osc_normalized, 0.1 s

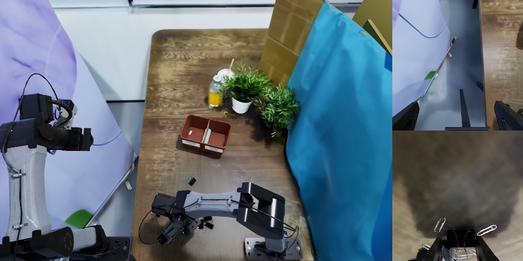R 87 7 18, 1 -2 -100, 73 69 0, 41. L 274 352 312, 46 0 -89, 0 -100 0, 92. Camera -111 -20 965, 55 -1 -84, 0 -100 1

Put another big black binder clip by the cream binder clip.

[-0.002, -0.005, 0.000, 0.004, -0.002, 0.001, 0.09, 0.000, 0.000, 0.000, 0.000, 0.000, 0.000, -1.00]
